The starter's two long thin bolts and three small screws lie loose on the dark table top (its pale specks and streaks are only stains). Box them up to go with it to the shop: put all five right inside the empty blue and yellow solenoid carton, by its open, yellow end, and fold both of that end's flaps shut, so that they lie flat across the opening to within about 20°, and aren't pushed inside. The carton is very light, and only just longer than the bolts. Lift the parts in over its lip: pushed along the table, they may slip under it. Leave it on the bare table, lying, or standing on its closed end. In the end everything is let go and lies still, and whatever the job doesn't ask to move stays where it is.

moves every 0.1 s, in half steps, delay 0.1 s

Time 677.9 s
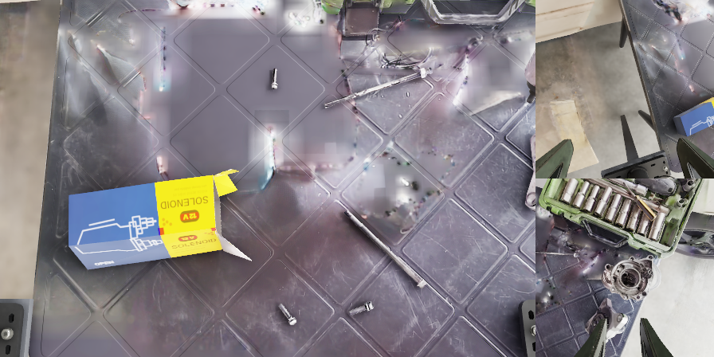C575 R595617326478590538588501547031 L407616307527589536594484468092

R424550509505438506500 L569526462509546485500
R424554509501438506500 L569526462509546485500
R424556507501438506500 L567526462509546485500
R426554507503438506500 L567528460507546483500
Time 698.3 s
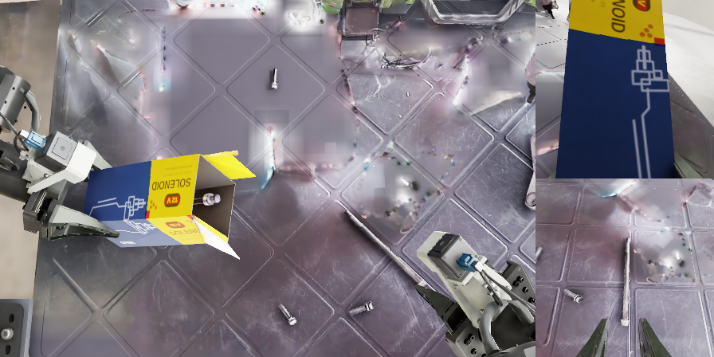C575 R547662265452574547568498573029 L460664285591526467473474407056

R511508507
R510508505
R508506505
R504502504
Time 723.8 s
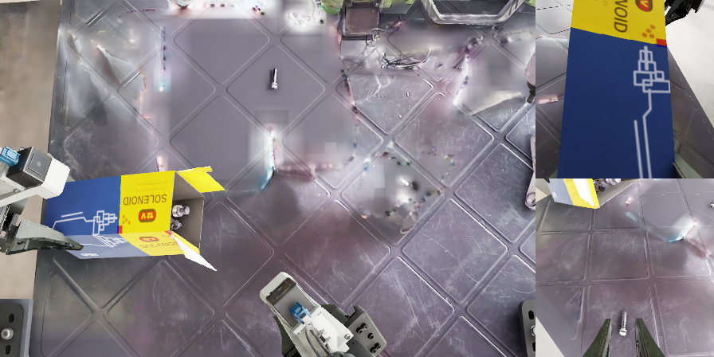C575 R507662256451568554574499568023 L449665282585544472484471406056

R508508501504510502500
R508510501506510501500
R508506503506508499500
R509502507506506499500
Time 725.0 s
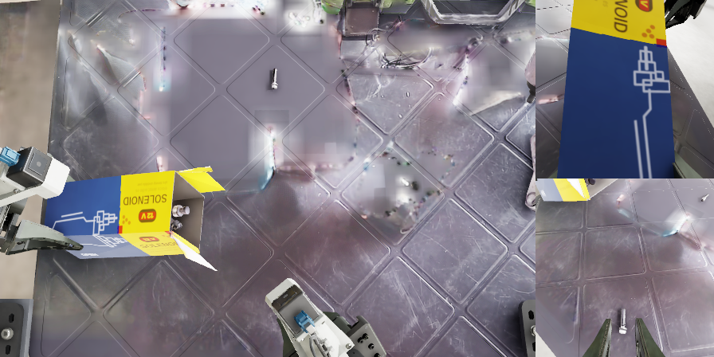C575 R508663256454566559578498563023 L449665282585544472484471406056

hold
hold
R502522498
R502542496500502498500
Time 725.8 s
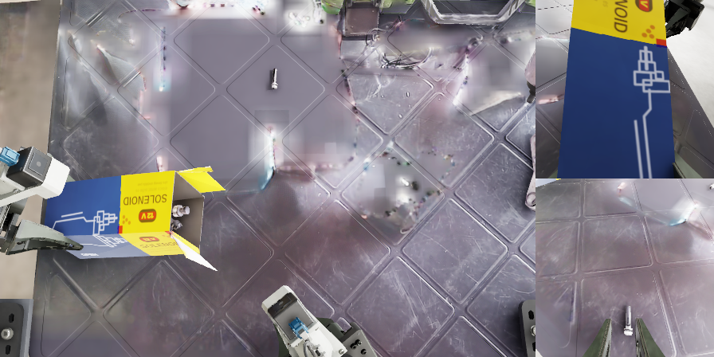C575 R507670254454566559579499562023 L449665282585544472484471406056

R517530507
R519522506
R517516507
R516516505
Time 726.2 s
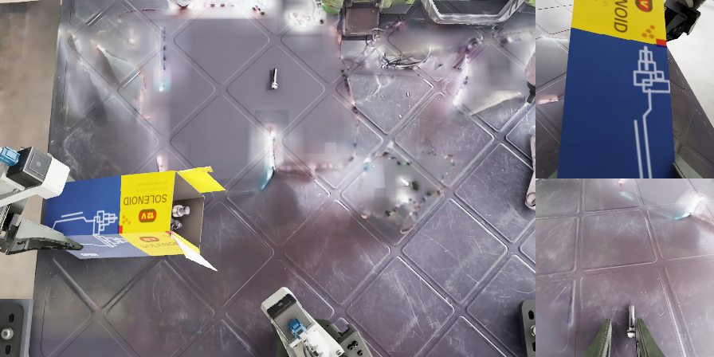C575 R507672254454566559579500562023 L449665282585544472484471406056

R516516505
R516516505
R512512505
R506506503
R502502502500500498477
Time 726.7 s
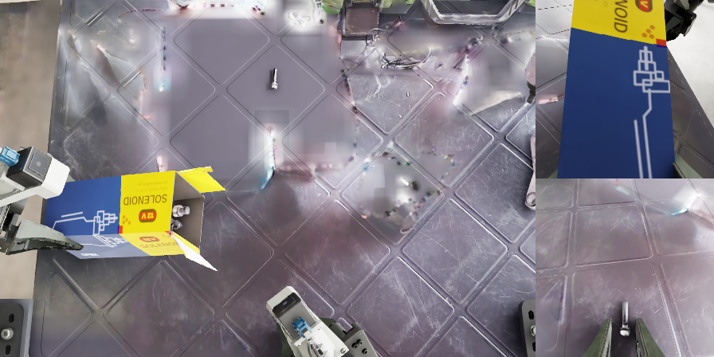C575 R508674255455566560579498561023 L449665282585544472484471406056

R502504502500500498477
R502504502500500498494
R502502502500500498494
R502502502500500498494
R502486500
R502468500
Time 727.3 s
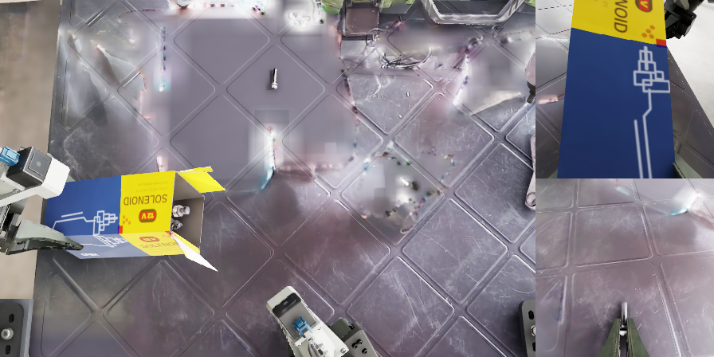C575 R508674255455566560579498561007 L449665282585544472484471406056

R498450498
R487434493495500507494
R475436488493500515494
R467444487492500519494
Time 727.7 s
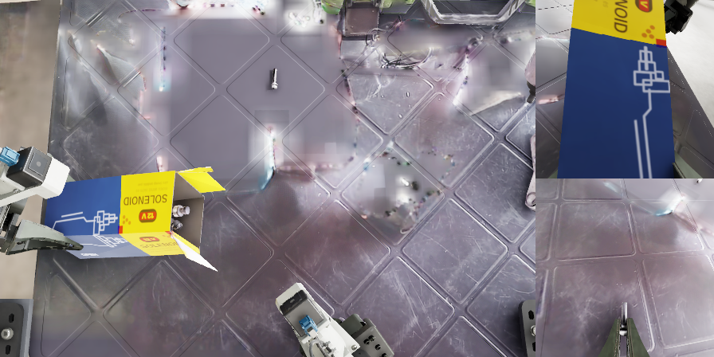C575 R512671256460568562579490561007 L449665282585544472484471406056

R471456489493500517494
R473462490493500515494
R473462490493500515494
R473462490493500515494
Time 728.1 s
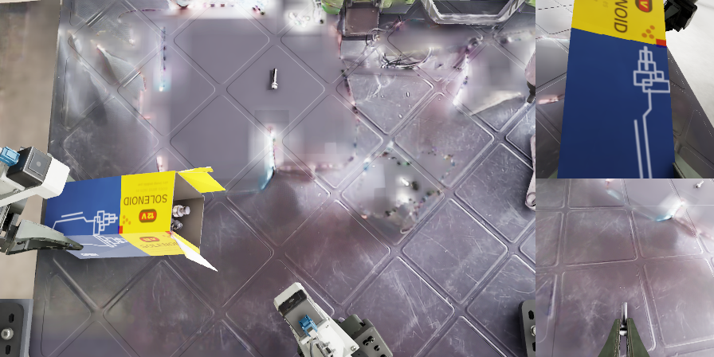C575 R511669256459567562579492561007 L449665282585544472484471406056

R477468492495500512494
R488480495497500506494
R496494496
hold
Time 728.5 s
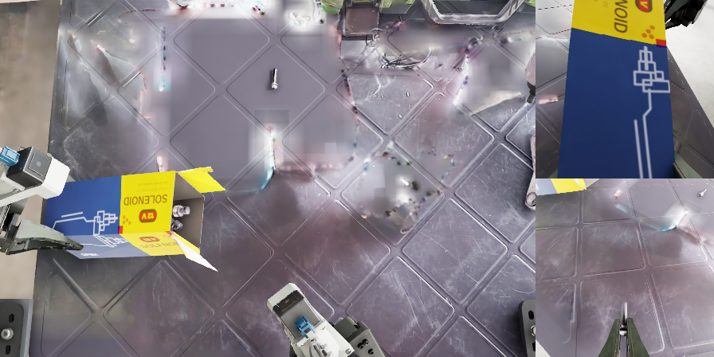C575 R509665255456566560579497561007 L449665282585544472484471406056

hold
hold
R490480521498484502494
R480460542496468504494
R483450560498454500494
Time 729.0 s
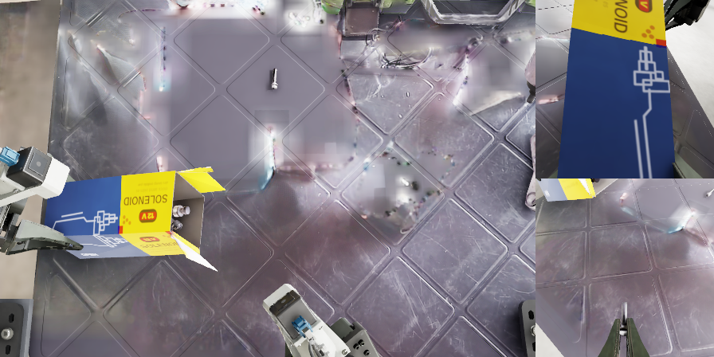C575 R504660256447565555576508564007 L449665282585544472484471406056

R492462565503446490494
R493476553505438484494
R488480545505432484494
R480474544503430488494
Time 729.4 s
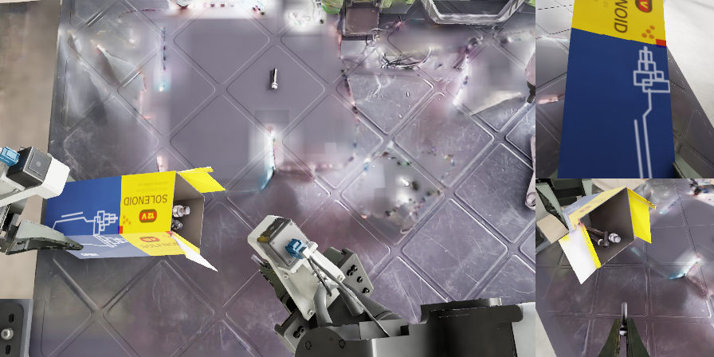C575 R501649270435563543562511578007 L449665282585544472484471406056

R470464547501428492494
R457460536498426498494
R448454525496426504494
R438486501497426506494
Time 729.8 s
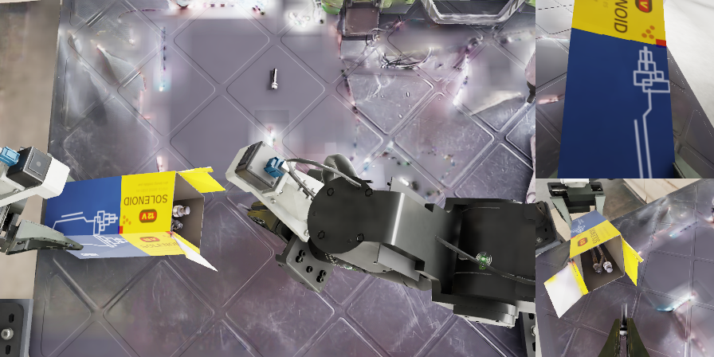C575 R497640283427563524539511591007 L449665282585544472484471406056

R431526490496430502494
R434554480496446498494
R440550479496464498494
R448538482498476500494
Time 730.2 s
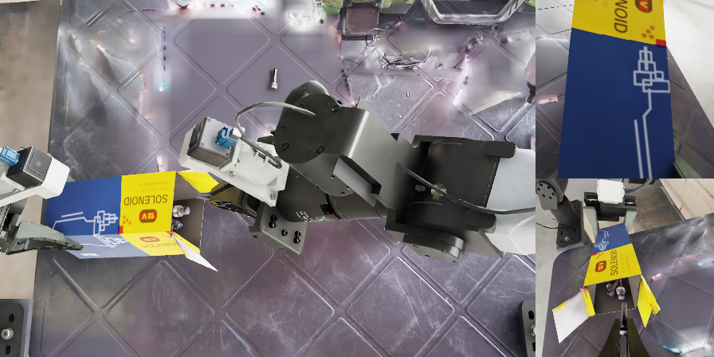C575 R487643284423563504516513598007 L449665282585544472484471406056

R465526491498486500494
R471528495500490498494
R473530492500492498494
R471532493500492498494
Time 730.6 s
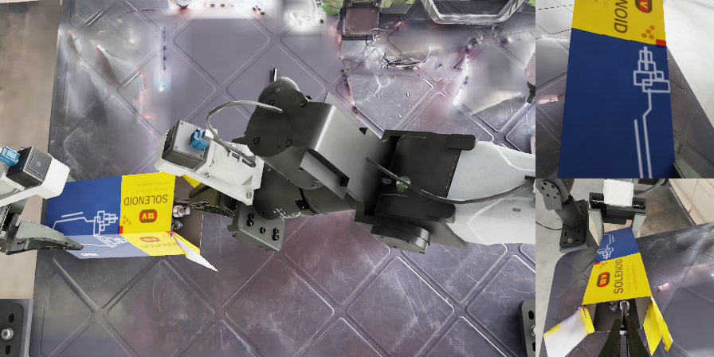C575 R482644285422562502514514598007 L449665282585544472484471406056

R475534490500492496494
R475532490500492496494
R475530492500492498494
R477532492500494498494
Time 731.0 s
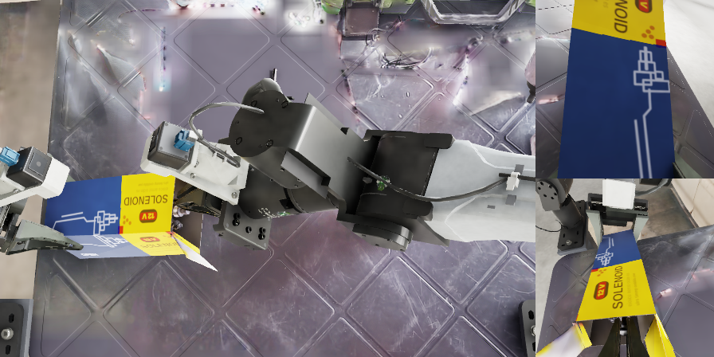C575 R479645285422562502513514598007 L449665282585544472484471406056

R479532492500494496494
R483528491500494496494
R487524491500494498494
R489522491500494498514
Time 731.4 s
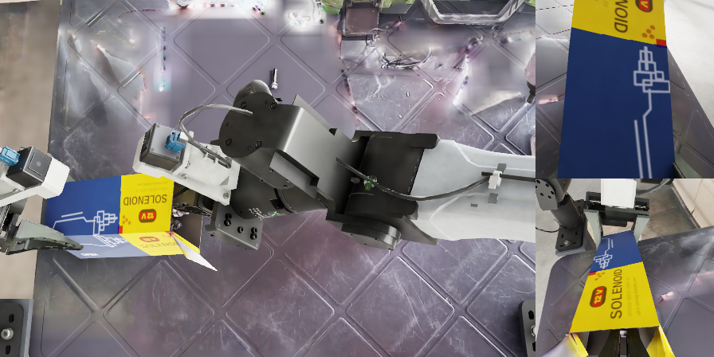C575 R478647285422562501512514598007 L449665282585544472484471406056

R489522491500494498508
R489522491500494498500
R489522489500494498500
R493518491
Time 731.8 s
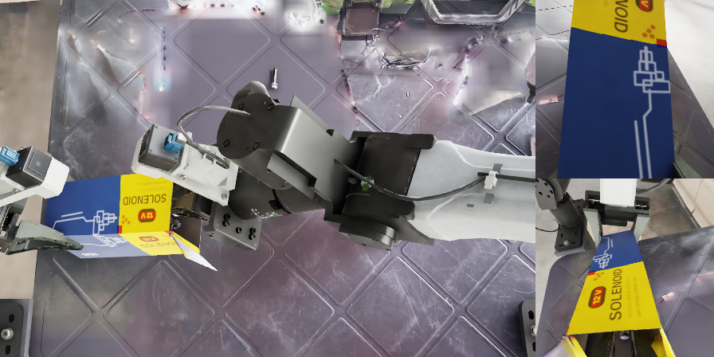C575 R477648285422563501512514598015 L449665282586544472484471406056

R497510492
R500504496
hold
hold
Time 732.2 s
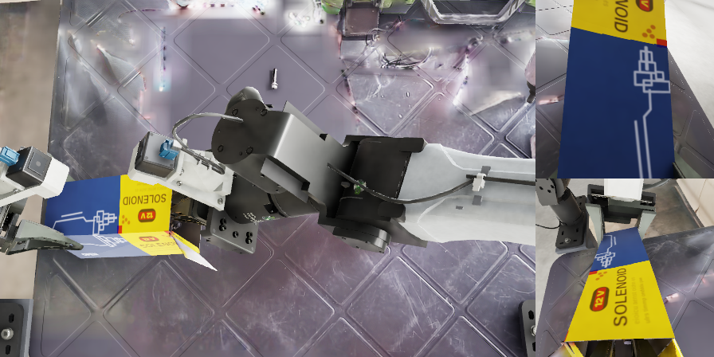C575 R476649284422563500511514599015 L449665282586544472484471406056

hold
hold
hold
R530480497500504500500
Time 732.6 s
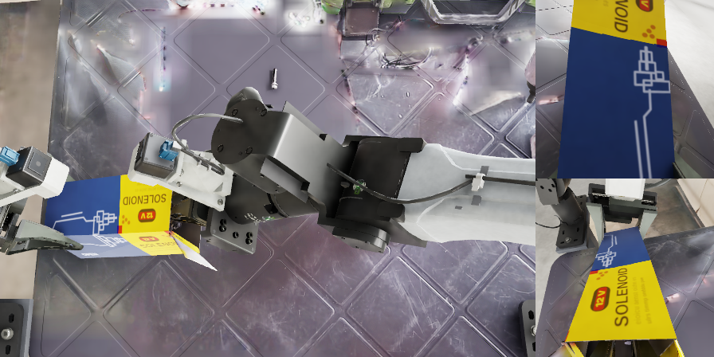C575 R476649284422563499510514599015 L449665282586544472484471406056

R558460495500506498500
R576438491500522498504
R576416493504538500500
R564428502504550500500
R559452513504558496500
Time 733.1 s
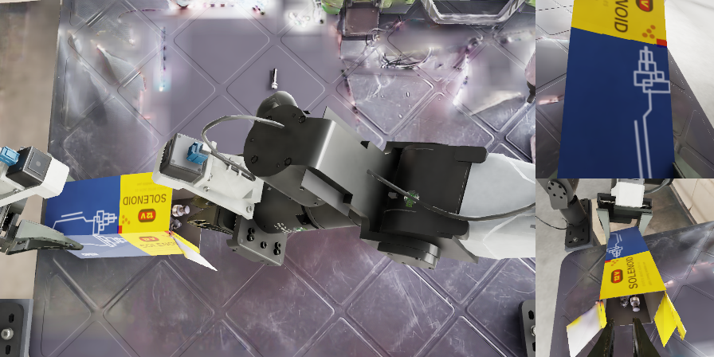C575 R485637279423563507519512597018 L449665282586544472484471406056

R558486539501564492500
R557502555501568492500
R553516576503568494500
R552524586504566496500
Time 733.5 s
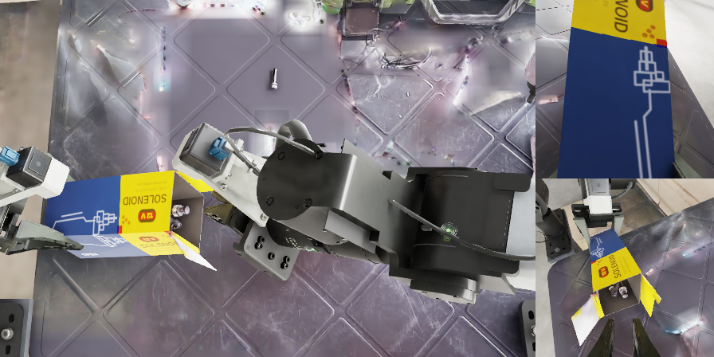C575 R490636284430566527544510589018 L449665282585544472484471406056

R550540592504566496500
R549556598503564492500
R545558578501552490500
R545556578501552492500
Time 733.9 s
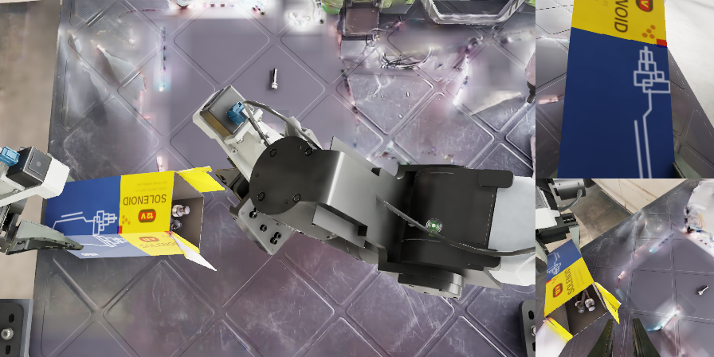C575 R493641294441567544565508575018 L449665282585544472484471406056

R541548581503554494500
R538538569504546496500
R535534575504548496500
R531526584506552499500
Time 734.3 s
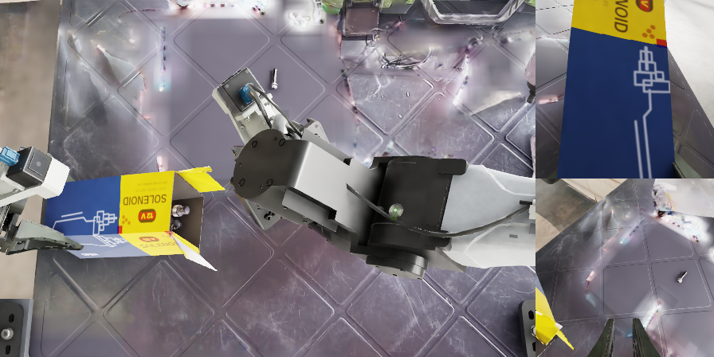C575 R496649301452569554578505563018 L449665282585544472484471406056

R528518572506544499500
R537528573506548497500
R535526579508552497500
R532520567508544499500
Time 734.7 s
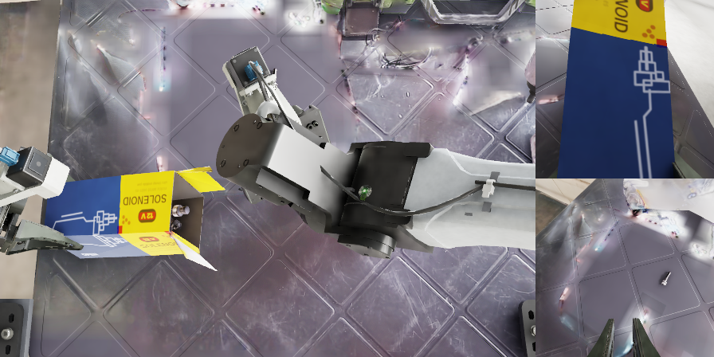C575 R497654310465569563588503547018 L449665282585544472484471406056

R536522567508544497500
R534518565508544497500
R532518567508544499500
R533512551508536499500
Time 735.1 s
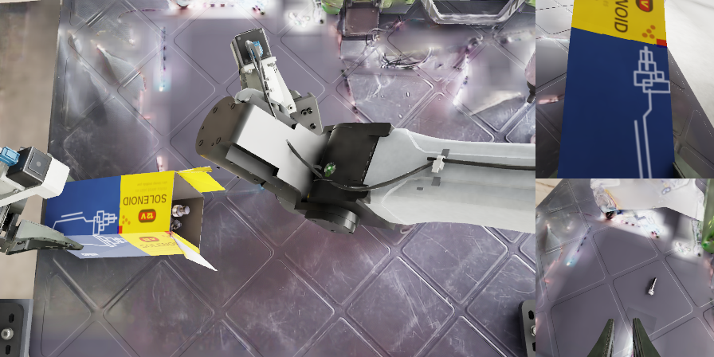C575 R498660318477569568595500531018 L449665282585544472484471406056

R532508545506532499500
R528504544508530499500
R528506544508528499500
R532508539508526497500
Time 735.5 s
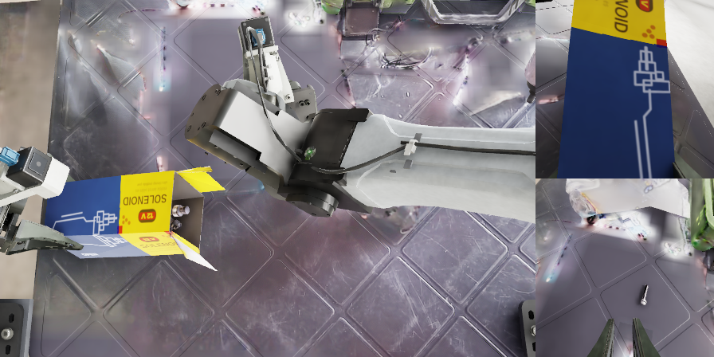C575 R499662322484569571598500522018 L449665282585544472484471406056

R531508535506524497500
R529504536506524497500
R529504534506524497500
R527504534508522497500
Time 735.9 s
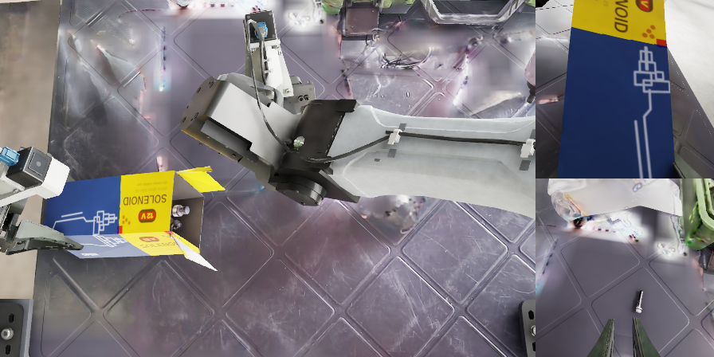C575 R500664325489569571599499516018 L449665282585544472484471406056

R527502530508520497500
R526500524506516497500
R526496520506514497500
R526494520506514497500
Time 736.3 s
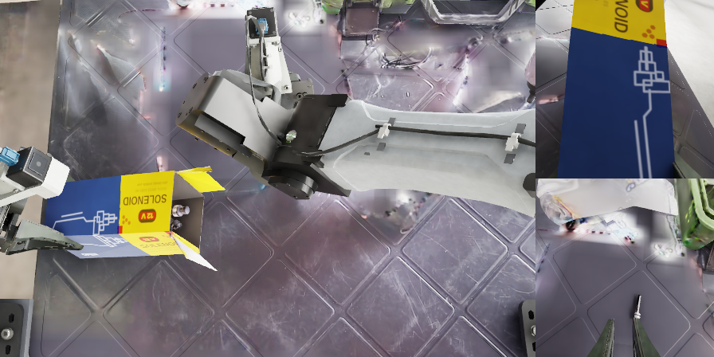C575 R500665326491569572599499513018 L449665282585544472484471406056

R526496518506512497500
R524496518506512497500
R521498514506510497500
R515498509504506498500
